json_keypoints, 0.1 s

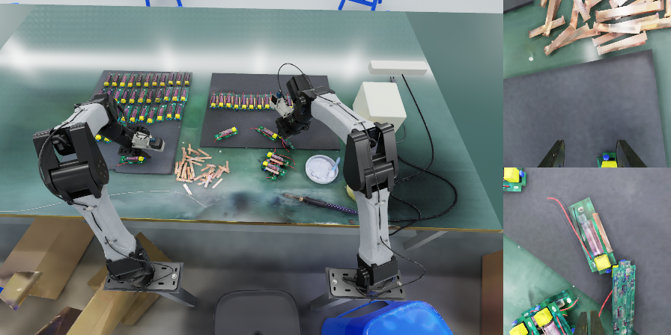R 468 -82 76, 21 34 -92, 58 -80 -17, 5. L 391 367 61, 18 -37 -91, -96 16 -25, 41. Camera -131 3 836, 52 2 -86, 3 -100 0
{"right": {"points": [442.7, -122.9, 185.4, 460.8, -71.9, 77.6, 475.1, -91.5, 73.5]}, "left": {"points": [369.6, 411.3, 170.7, 361.4, 371.3, 53.8, 420.1, 361.7, 69.1]}}

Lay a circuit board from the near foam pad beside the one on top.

{"right": {"points": [442.7, -111.2, 189.8, 463.4, -65.9, 80.0, 477.4, -85.5, 77.2]}, "left": {"points": [372.5, 424.4, 173.0, 363.0, 389.0, 54.6, 423.1, 382.5, 67.9]}}
